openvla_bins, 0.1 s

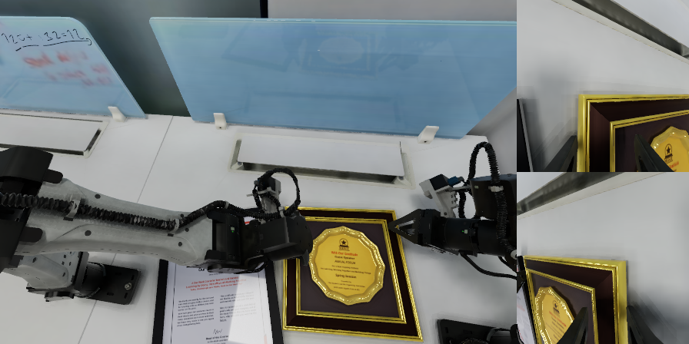R 307 122 531, -49 10 87, 84 34 43, 36. L 74 115 553, 51 -8 86, 83 -22 -51, 52. Camera 568, -7 -50 -87

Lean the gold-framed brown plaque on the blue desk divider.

128 126 125 130 129 128 95 128 128 127 129 128 128 139
